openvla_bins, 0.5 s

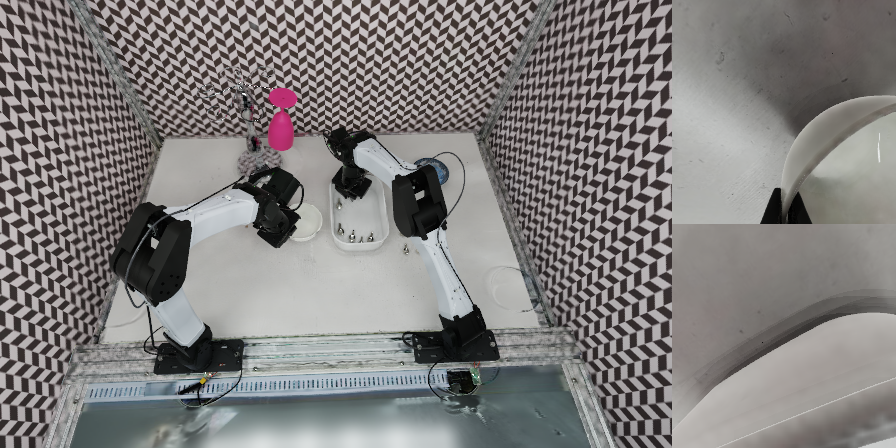R 44 -84 1078, -2 43 90, 86 46 -20, 20. L -131 30 950, 17 33 93, 60 -78 17, 6. Camera 891, 1 -53 -85

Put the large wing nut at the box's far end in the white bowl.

128 128 129 128 129 128 0 128 128 128 128 128 128 0
